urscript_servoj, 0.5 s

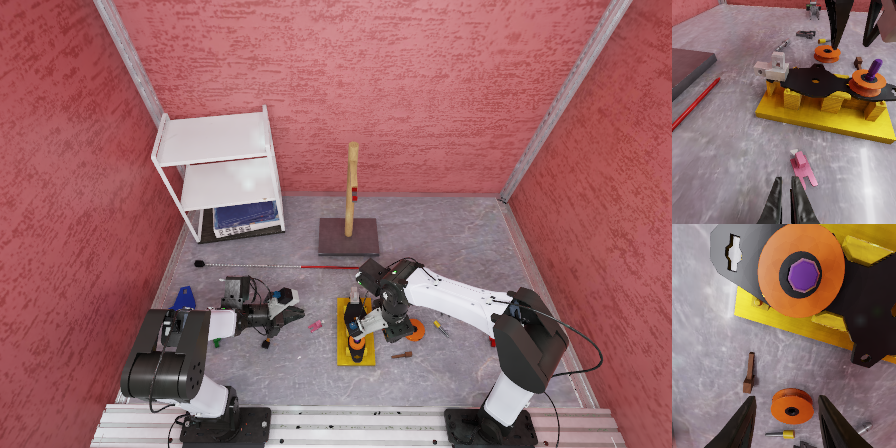R joints 46 101 71 -63 -2 -61, 204 -85 73, -6 -2 -100, 95 30 -6, 47. L joints -2 88 24 7 61 54, 253 151 65, 24 -88 -41, -97 -26 -1, 7. Camera -116 57 901, 63 0 -77, 1 -100 1
servoj([0.8105, 1.7615, 1.2397, -1.1004, -0.0303, -1.0726]) # right
rq_move(123) # right
servoj([-0.0270, 1.5374, 0.4200, 0.1210, 1.0655, 0.9470]) # left
rq_move(236) # left

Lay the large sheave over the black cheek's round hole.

servoj([0.6397, 1.6555, 1.0921, -1.0091, -0.0122, -1.0563]) # right
rq_move(41) # right
rq_move(235) # left
